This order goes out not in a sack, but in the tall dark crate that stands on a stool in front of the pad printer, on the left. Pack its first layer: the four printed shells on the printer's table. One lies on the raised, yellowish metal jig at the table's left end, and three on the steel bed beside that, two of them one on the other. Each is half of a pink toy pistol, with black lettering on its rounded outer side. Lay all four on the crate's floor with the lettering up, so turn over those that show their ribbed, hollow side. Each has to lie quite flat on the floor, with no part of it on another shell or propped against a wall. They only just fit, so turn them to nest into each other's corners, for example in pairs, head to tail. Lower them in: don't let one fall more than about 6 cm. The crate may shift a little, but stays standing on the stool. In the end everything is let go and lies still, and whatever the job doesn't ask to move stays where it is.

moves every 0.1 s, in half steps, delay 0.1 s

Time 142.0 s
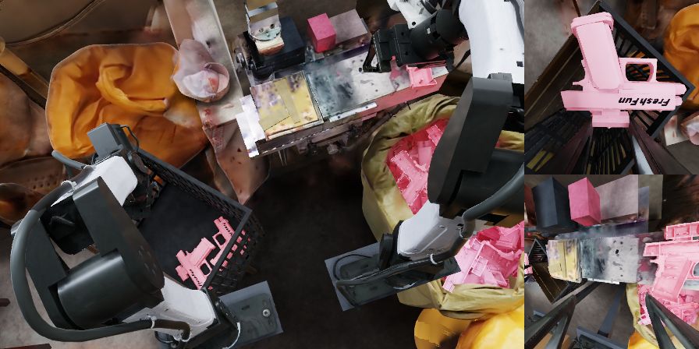C570 R537652351465591521593531518090 L404691300460591501488494599044

R536522526478556483500 L498504496
R536522526478556483500
R537522527480556482500
R538522525483558482500
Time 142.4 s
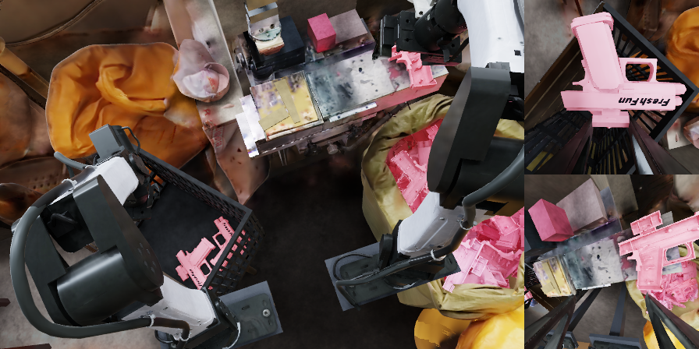C570 R543653355479596521597523491090 L404691299459591500487494599044

R537522524486558481500
R537522527486558481500
R539522528489558481500
R539522528492558480500
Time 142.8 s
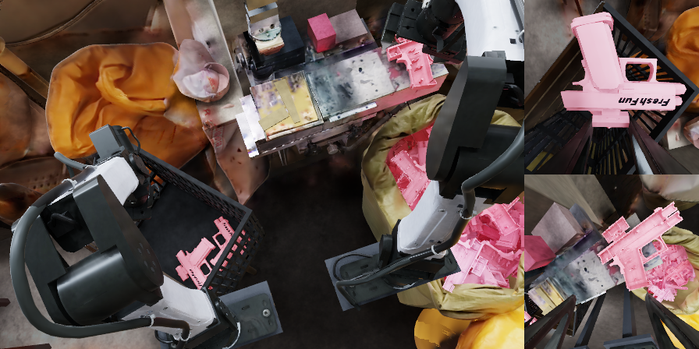C570 R548655359492598519593514465090 L404692299459591500487494599044

R540522526494560480500
R541520529497560479500
R540518531500560478500
R540518531500558478500
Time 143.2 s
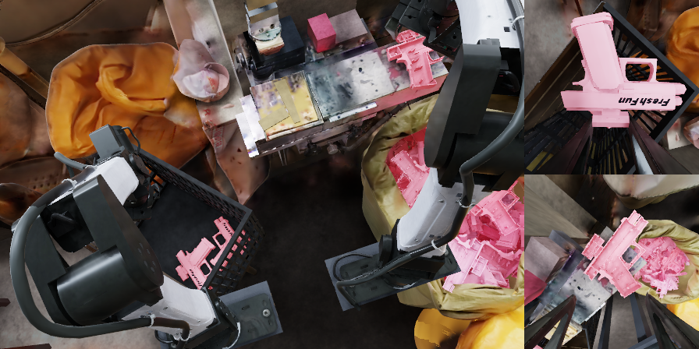C570 R554656362506598518581505441090 L404692299459591500487494599044

R541518532503558478500
R542520530505558477500
R542520527505558477500
R537516527507552478500
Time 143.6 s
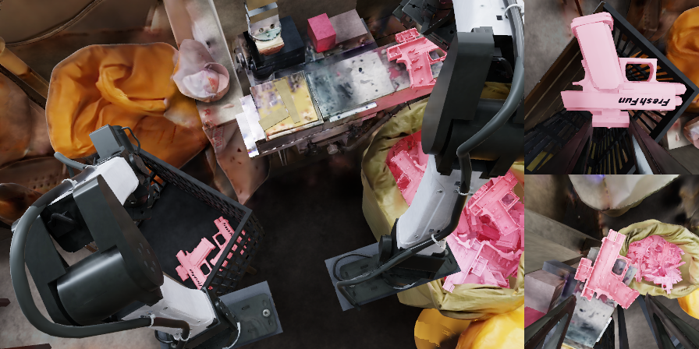C570 R560657366520597516563500422090 L404692299459591500487494599044

R531516522507544483500
R526514519507536483500
R521514519505532484500
R521514519505530484500
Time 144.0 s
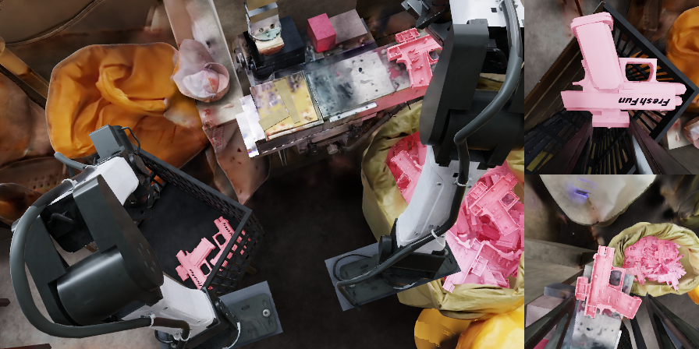C570 R564657369529594515548499412090 L404692299459591500487494599044

R520516518504528486500
R518516516504526486500
R518516516504524486500
R513516513503518488500
